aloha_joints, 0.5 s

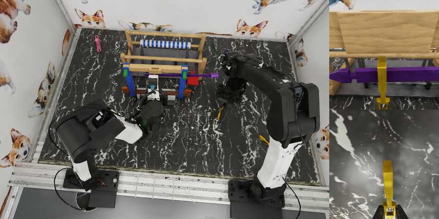R joints 20 120 89 -67 -6 33, 339 -189 36, -17 5 -98, -30 -96 0, 13. L joints -48 106 32 68 -49 -6, 370 100 134, 100 5 -8, 5 -100 0, 13. Camera -33 35 801, 40 3 -92, 8 -100 1
[-0.843, 1.856, 0.565, 1.178, -0.855, -0.106, 0.14, 0.345, 2.094, 1.552, -1.174, -0.097, 0.577, 0.14]

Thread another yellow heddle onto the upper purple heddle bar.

[-0.938, 1.945, 0.728, 1.072, -0.973, -0.128, 0.00, 0.349, 1.974, 1.657, -1.409, -0.166, 0.573, 0.00]
